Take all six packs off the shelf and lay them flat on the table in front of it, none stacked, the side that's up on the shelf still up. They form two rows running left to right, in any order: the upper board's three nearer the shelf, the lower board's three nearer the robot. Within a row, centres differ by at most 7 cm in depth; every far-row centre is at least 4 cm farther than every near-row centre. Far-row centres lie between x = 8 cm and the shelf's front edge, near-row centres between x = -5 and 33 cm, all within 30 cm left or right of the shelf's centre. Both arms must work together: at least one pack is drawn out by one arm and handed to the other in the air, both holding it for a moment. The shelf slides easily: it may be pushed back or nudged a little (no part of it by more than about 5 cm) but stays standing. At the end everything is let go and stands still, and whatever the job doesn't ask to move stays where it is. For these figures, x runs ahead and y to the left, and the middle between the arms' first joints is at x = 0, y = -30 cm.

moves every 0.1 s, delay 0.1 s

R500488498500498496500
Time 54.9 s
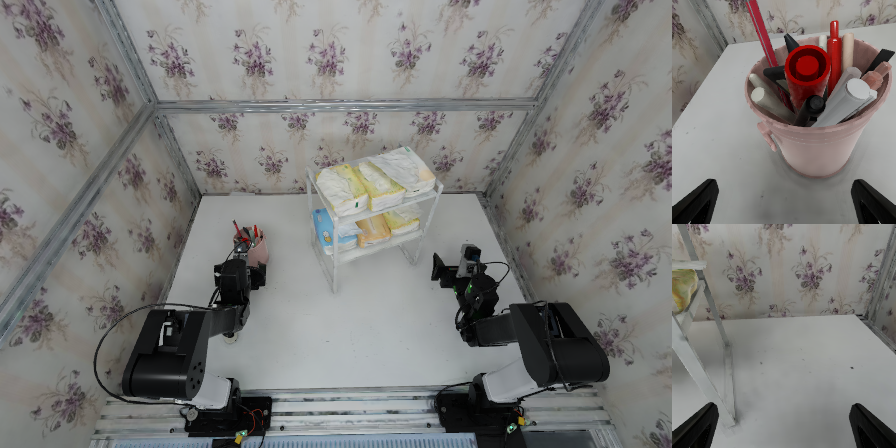C550 R585689376497516599600506502094 L428701375478546586597519515094

R500475496500495493500
R498458494501492487500
R494449493501488482500
R484464491498486478500
R478484487495485476500
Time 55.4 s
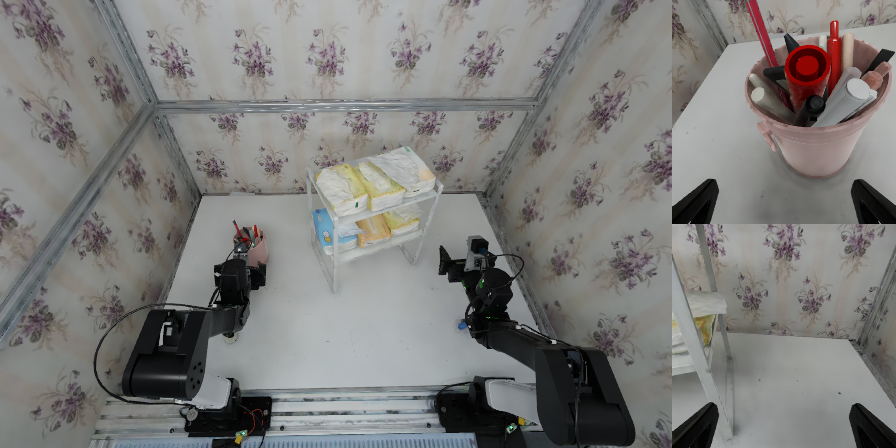C550 R585673374493510599599493508094 L428701375478546586597519515094

R471505485493484475500
R467509485494484475500
R464504485499483475500
R465499484502483475500
R466498484504484476500
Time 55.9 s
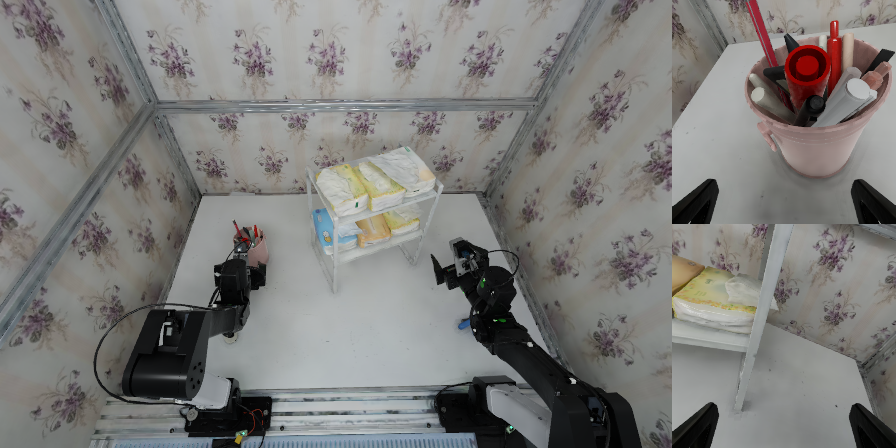C550 R575672369479518596590466526094 L428701375478546586597519515094

R466499483505484476500
R466501483506484476500
R467503482507485476500
R467506482507486477500
R468509482508486477500
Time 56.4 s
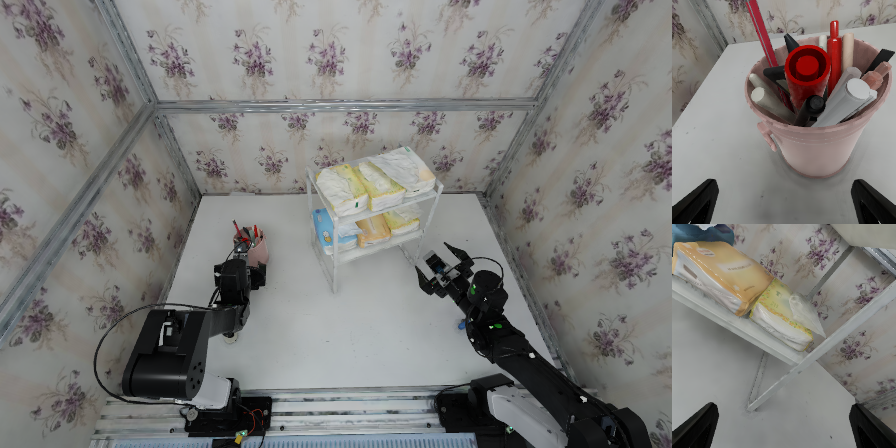C550 R561671363463519591569440541094 L428701375478546586597519515094

R469510482509487477500
R470510483510487478500
R469508485511487478500
R470506489512488479500
R473505500512489481500
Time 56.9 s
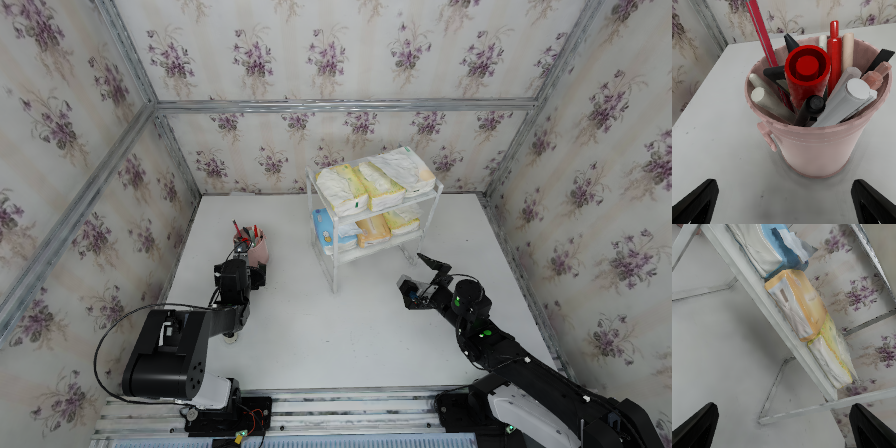C550 R547676355449524583540421547094 L428701375478546586597519515094

R477503508512491485500
R481497513512493489500
R483486512512493493500
R485478513512494497500
R487477513511495499500
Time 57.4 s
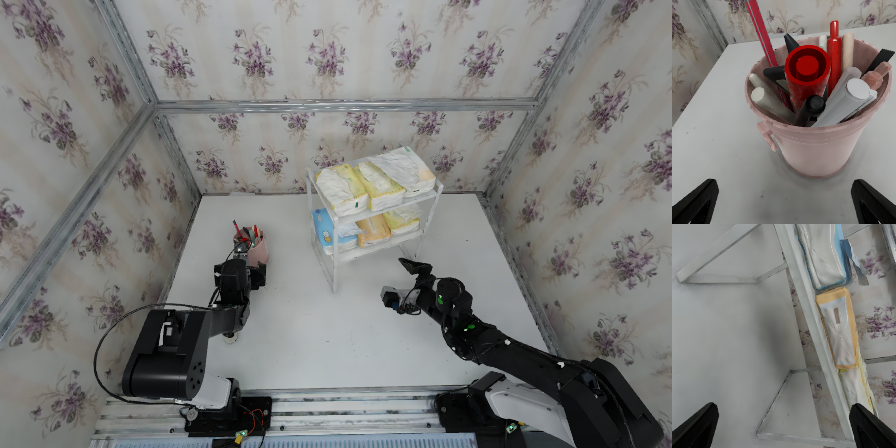C550 R540683357446530579518413545094 L428701375478546586597519515094

R488483512509496499500
R489485510507496499500
R490485510507496500500
R490485511507496500500
R491486510506496501500
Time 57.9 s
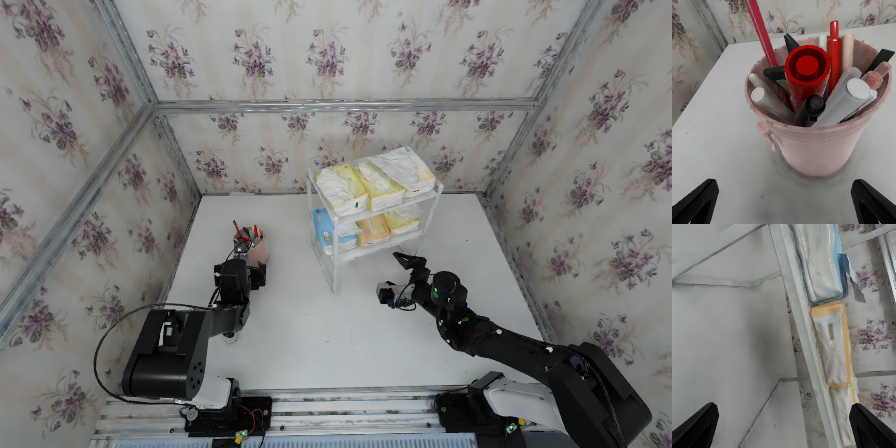C550 R537682360444528578513410542094 L428701375478546586597519515094

R493486507505497501500
R495485505505498502500
R496485504505499502500
R496486504504499502500
R496487504504499502500
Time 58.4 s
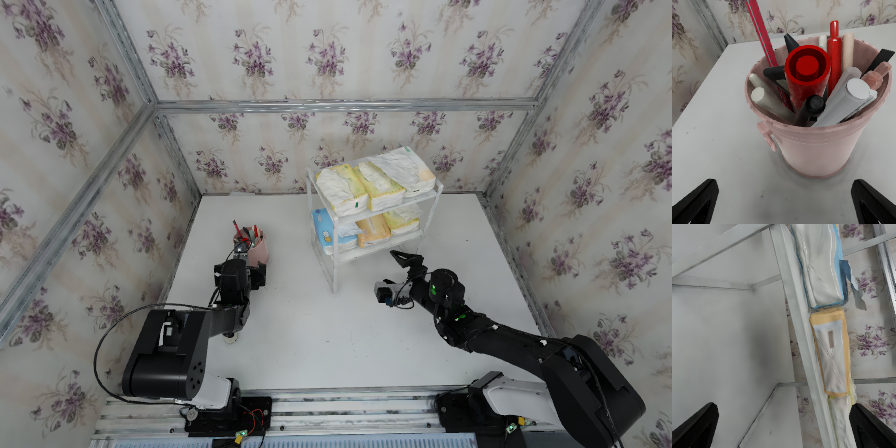C550 R536682361443527577511409540094 L428701375478546586597519515094

R496487503504499502500
R496487503504499502500
R497488503503499502500
R497488504503499502500
R497488503503499502500
R496488503503499502500
R496488503503499502500
R496488503503499502500
R497488503503499502500
R497488503503499502500
R497490503503499502500
R497491502502499502500
R497492502502499502500
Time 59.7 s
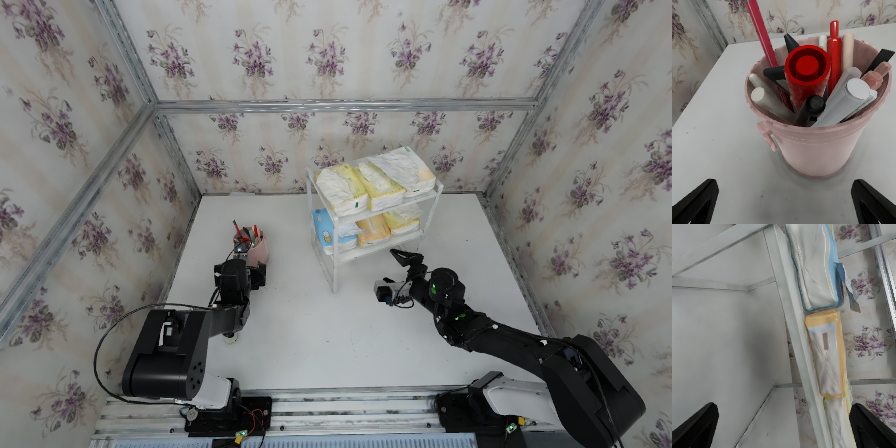C550 R535681362442526577511409539094 L428701375478546586597519515094

R498492502502499502500
R498492502502499502500
R498492502
R498492502
R498492502
R499493502
R499494502
R499494502
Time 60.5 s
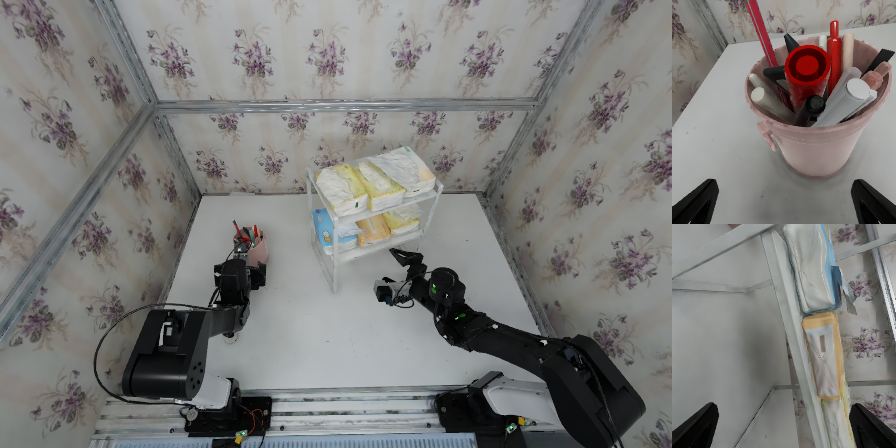C550 R535680362442526577511409539094 L428701375478546586597519515094

R496491507504499498500
R494489512507497494500
R489488520511495489500
R486491526513494485500
R481496532510495488500
R478498535507497492500
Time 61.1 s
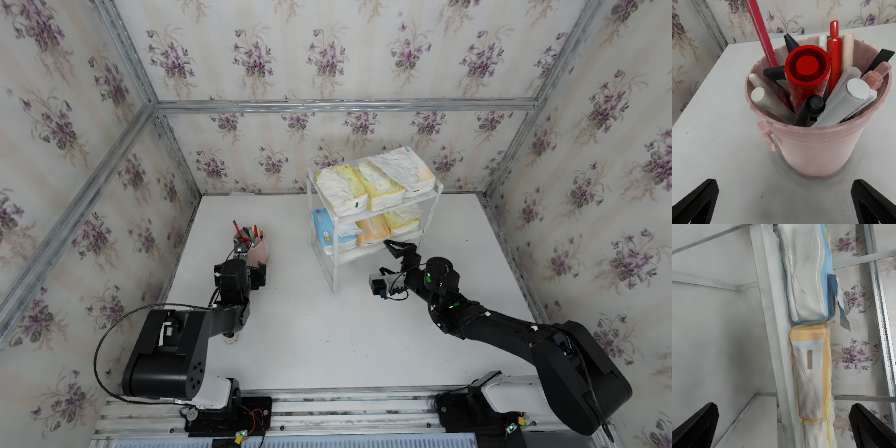C550 R531677369441525577501405531094 L428701375478546586597519515094

R480499532505498496500
R482499529504499498500
R483498528503499500500
R488509518500500499500
R494520508497500499500
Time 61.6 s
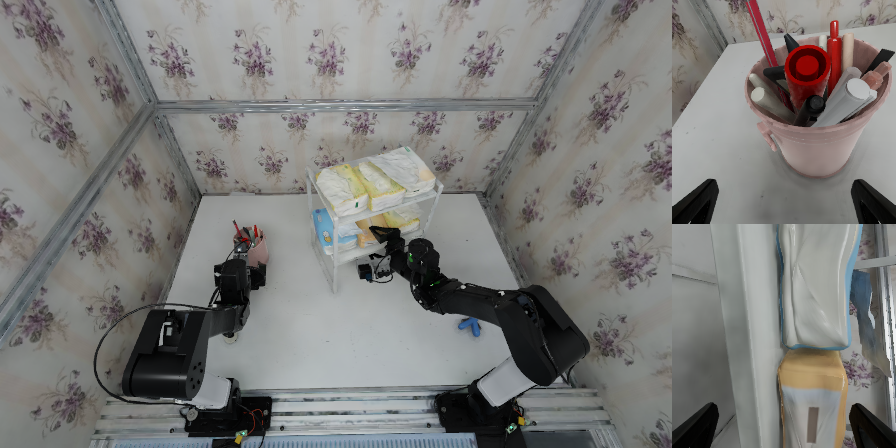C550 R524679382441525577495404528094 L428701375478546586597519515094

R499529499495500498500
R501533498494500497500
R507530485494500497500
R514528473494500496500
R523528462494500492500
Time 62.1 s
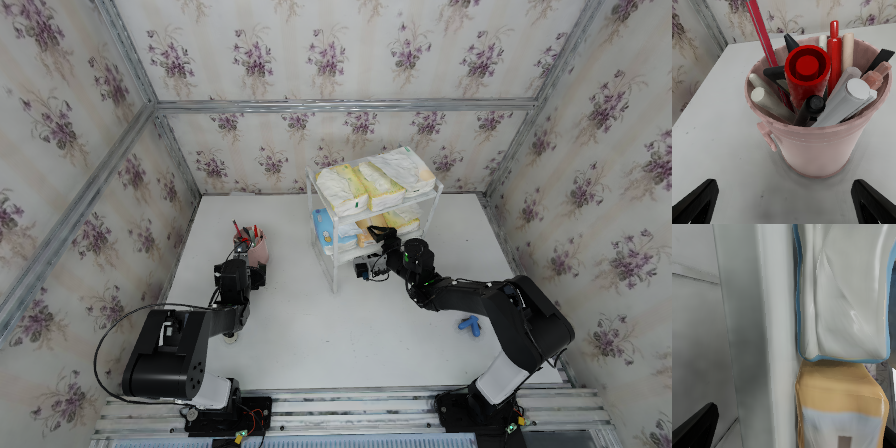C550 R523681383441523577496404526094 L428701375478546586597519515094

R528528457493500489500
R528528460494499488500
R526528464494499487500
R519528475493499489500
R512528484492500491500
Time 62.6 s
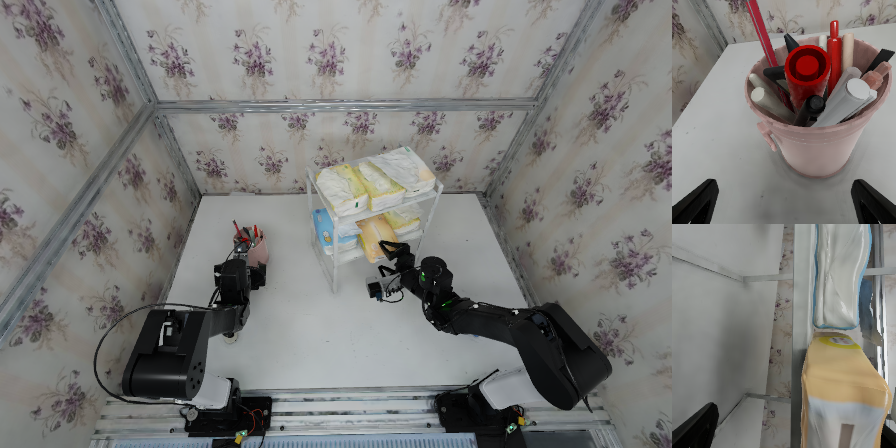C550 R531681370441524577490403523094 L428701375478546586597519515094

R506511492493499492467
R504494494494499492467
R501486500494499491466
R497484506494499492483
R497489506496499494460
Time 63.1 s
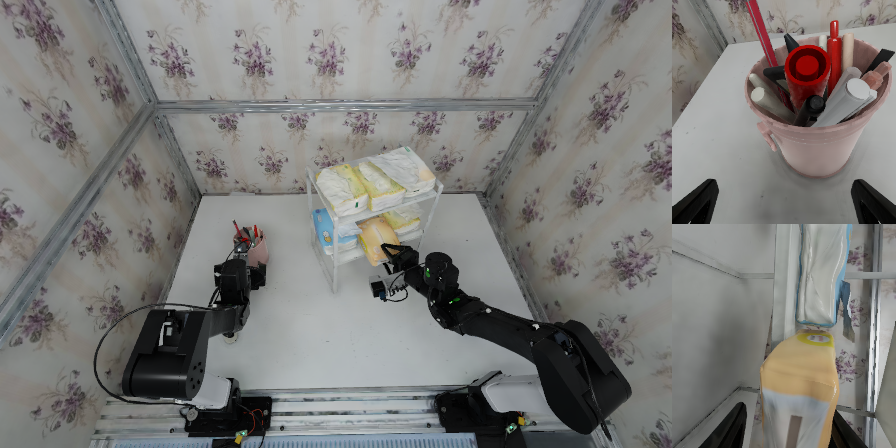C550 R532675370442527577485404522050 L428701375478546586597519515094

R500499501496500496464
R502508497496500496478
R502507497496500497483
R502507497497500497483
R502507497497500497483
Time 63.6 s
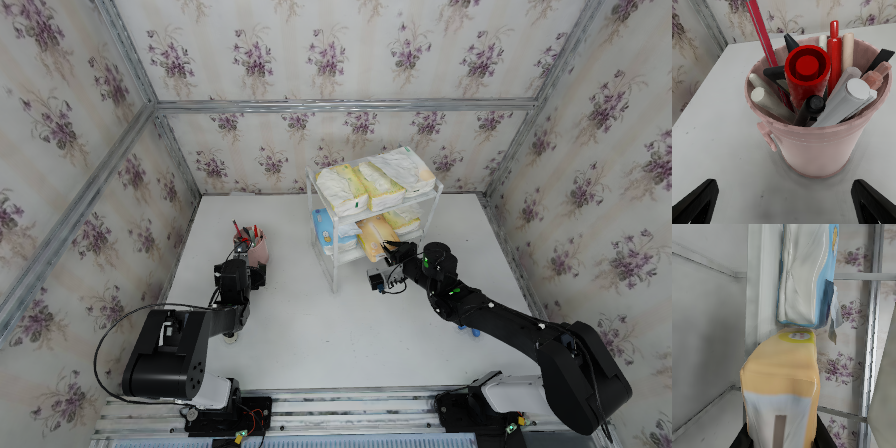C550 R531672371442528576482404522027 L428701375478546586597519515094

R503503497497500497490
R503498497497500498490
R503498496497500498490
R503499497497500498490
R502500497
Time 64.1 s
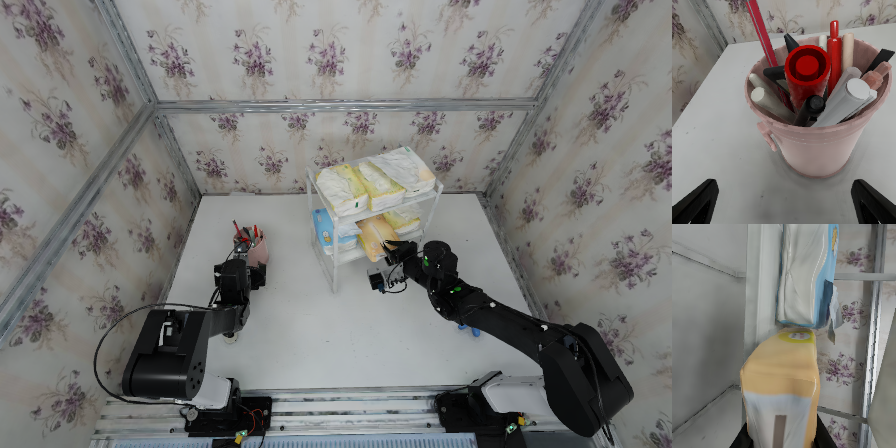C550 R531671371442530576481405523027 L428701375478546586597519515094

R502500498
R502500498
R502500498
R502500498
R502500497
R502500497
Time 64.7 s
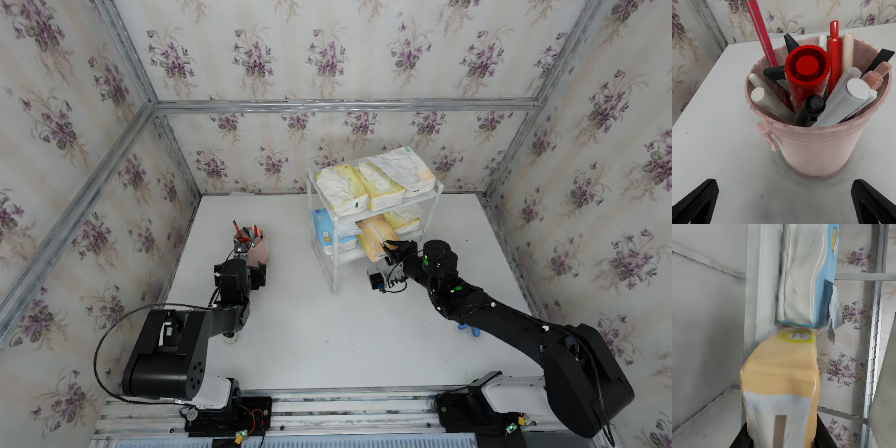C550 R531671371442531576481405524027 L428701375478546586597519515094

R502501498
R502501498
R501501499
R501501499
R502501499
R502501499
R501501499
R501501499
R501501499
R501501499
R502501499
R502501499
R501501499
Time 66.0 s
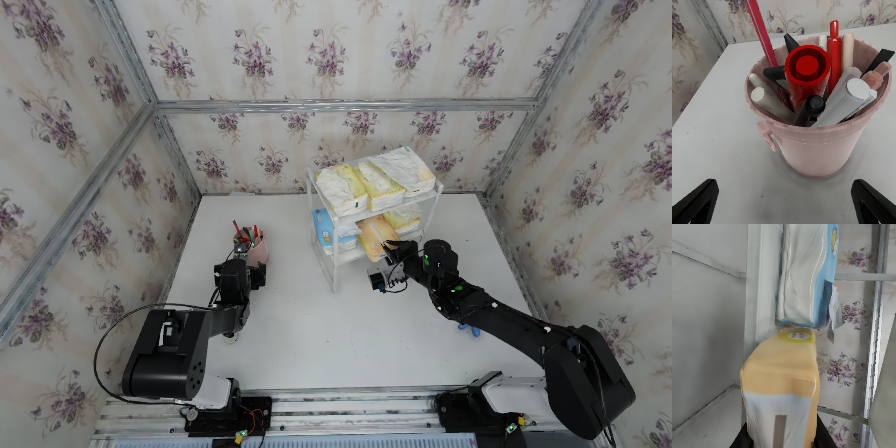C550 R531671371442531576480405525027 L428701375478546586597519515094

R501501499
R501501499
R501501499
R505496489
R508490479
R513490466
R515494460
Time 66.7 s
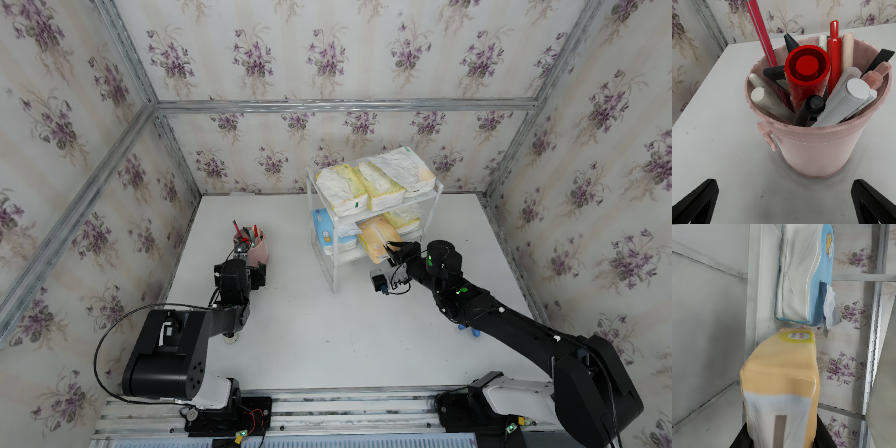C550 R533668368443532575480405525027 L428701375478546586597519515094

R514502463
R513495461499498500490
R515486459499496500490
R499484460499489500490
R482489463498482499490
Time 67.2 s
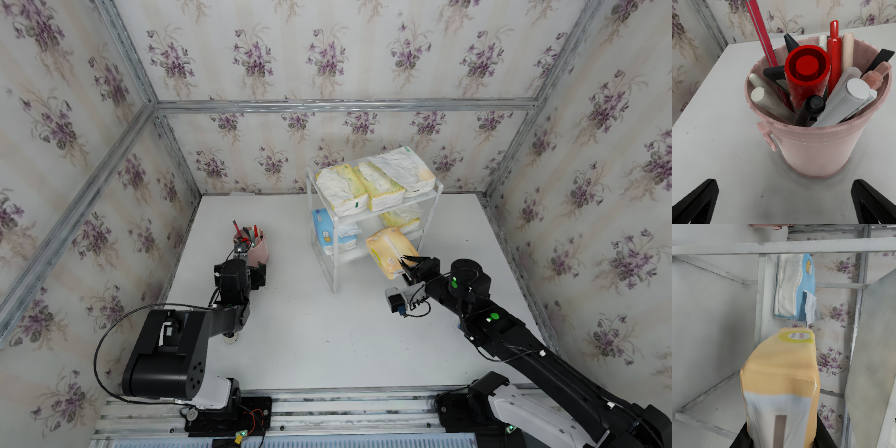C550 R539661352440529575481404522027 L428701375478546586597519515094

R476500476496483498490
R470508478497483498490
R466512478498484498490
R460513476499482499490
R469511483500487499490
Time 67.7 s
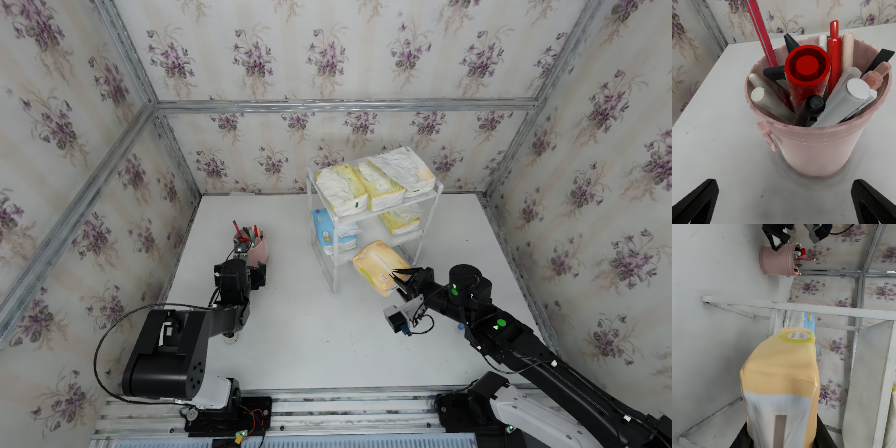C550 R530663341428535560473406522027 L428701375478546586597519515094

R470510485501488500490
R468510483502487501490
R462513480501484500490
R470511485501488501490
R469509484502488501490
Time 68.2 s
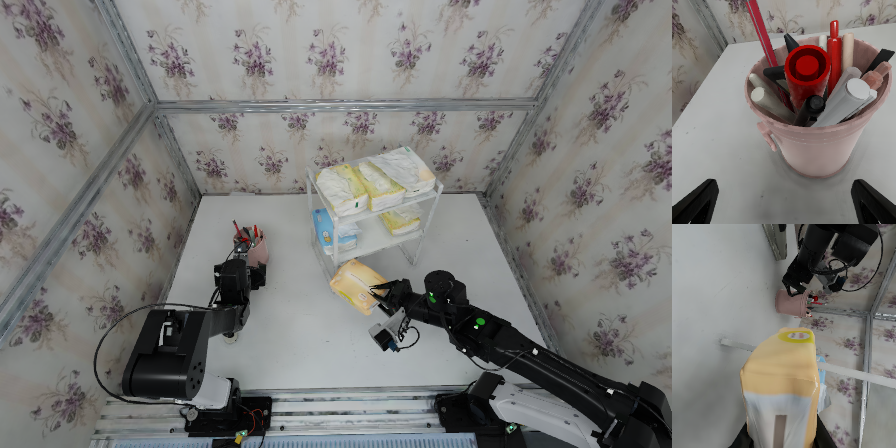C550 R518670334420541544464409521027 L428701375478546586597519515094

R466507482503487502490
R460510479502484502490
R468507485502487502490
R467503485503488503490
R463499483504486504490
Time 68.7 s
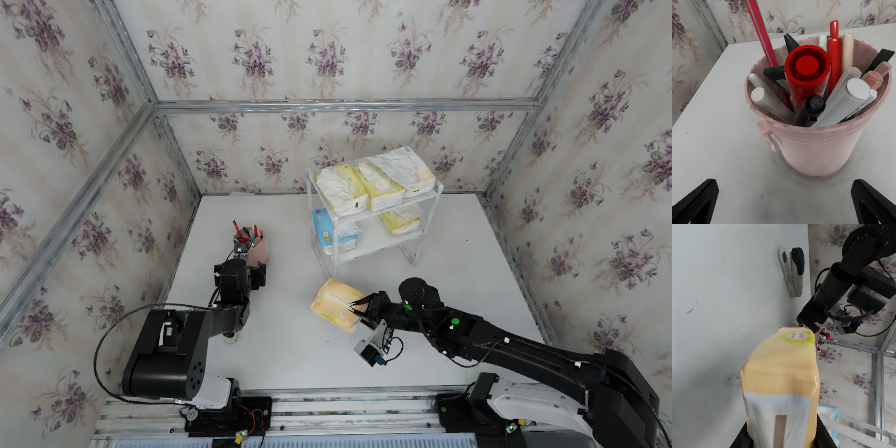C550 R507678327417546530457411517027 L428701375478546586597519515094

R456500479503484504490
R464496485503487505490
R464495485503488505490
R461496484503487505490
R454499480503484504490
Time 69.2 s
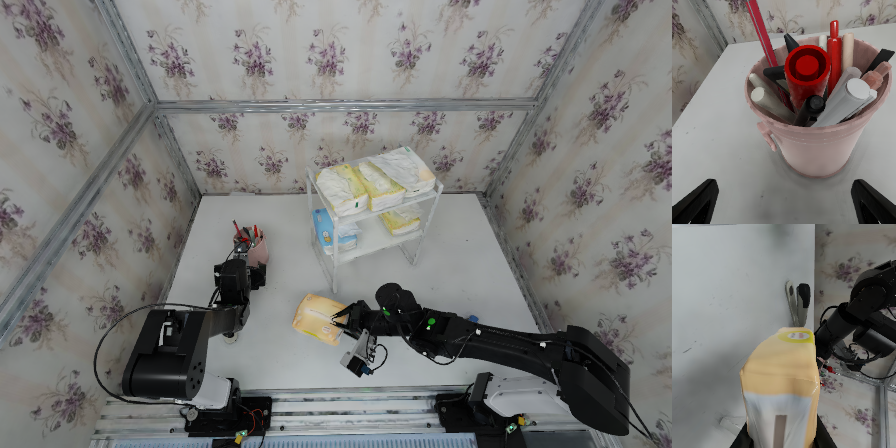C550 R496683321414549517453413511027 L428701375478546586597519515094

R464499484502487504490
R465499483502487504490
R462499482502487504490
R455503478502485503490
R464502481502487503490
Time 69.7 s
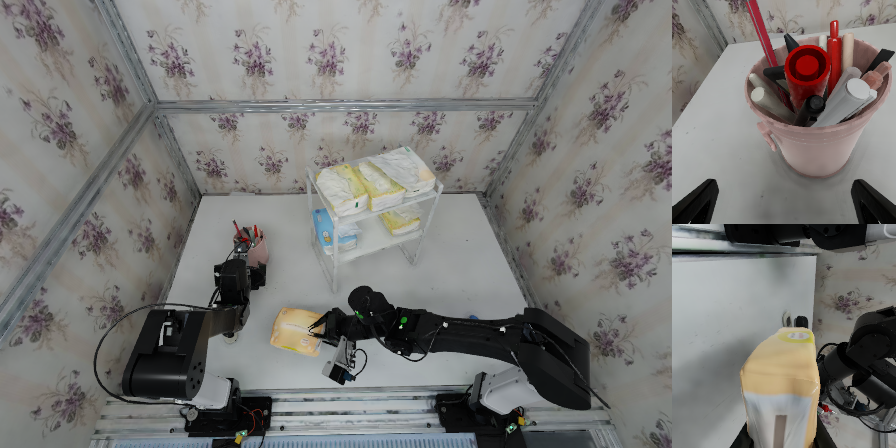C550 R482686315414550504450414503027 L428701375478546586597519515094

R467506481502487502490
R465508481501487502490
R464510481501487502490
R473521483501489500490
R482528487501492500490
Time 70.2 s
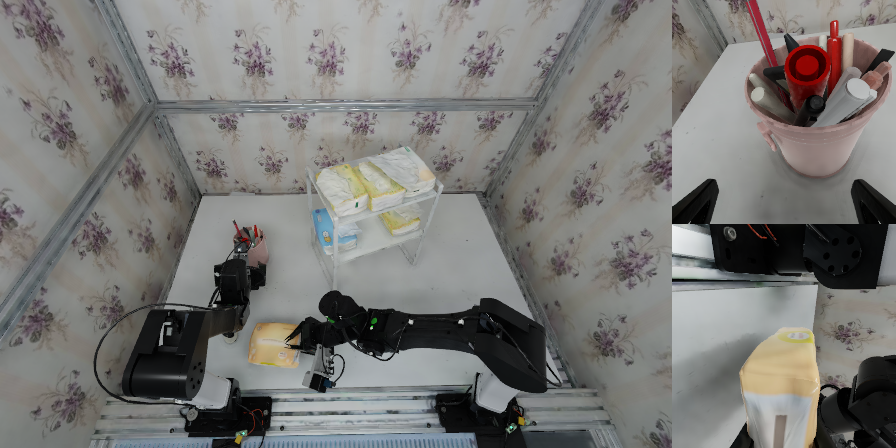C550 R469691309415552492448415496027 L428701375478546586597519515094

R487530491501495500490
R489528493501496501490
R491521494501497502490
R492517495501497502490
R494512494501498502490
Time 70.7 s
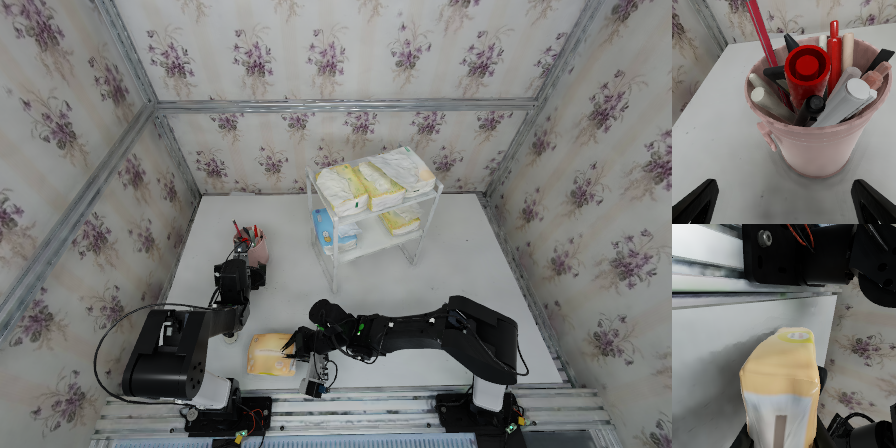C550 R467702308418556489444417494027 L428701375478546586597519515094

R495508494501498502490
R496509494501498503540
R497515495501498502540
R498519495500498501529
R500523494
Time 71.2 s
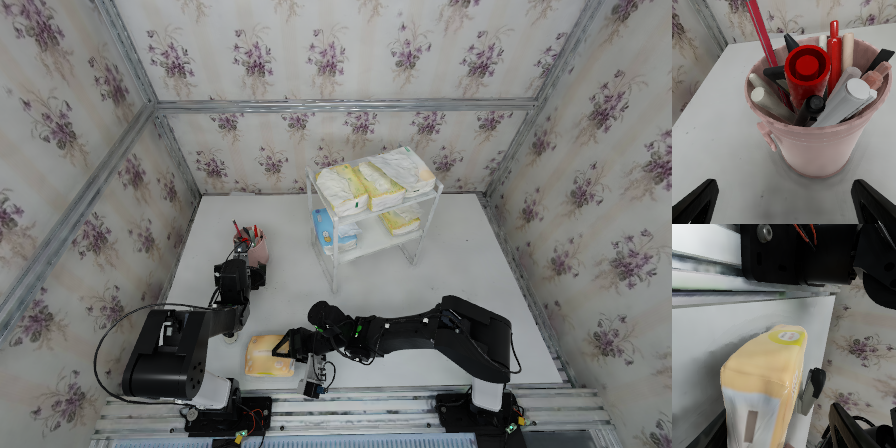C550 R465704308417554489446416492066 L428701375478546586597519515094

R513518495
R525512497
R535502499499501501500
R536484502499503504500
R528461503498510506500
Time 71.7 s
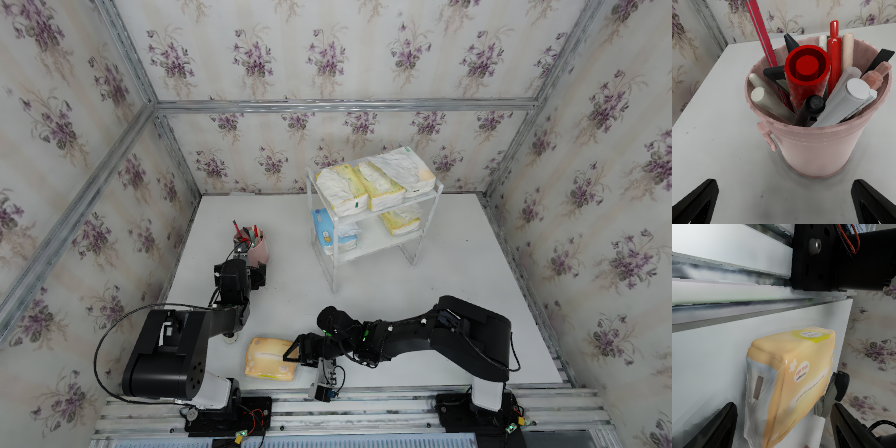C550 R473710307419557489443418494067 L428701375478546586597519515094

R520447501497515507500
R522448506495521506500
R529460511492525504500
R536482517491525501509
R539496522491525500509
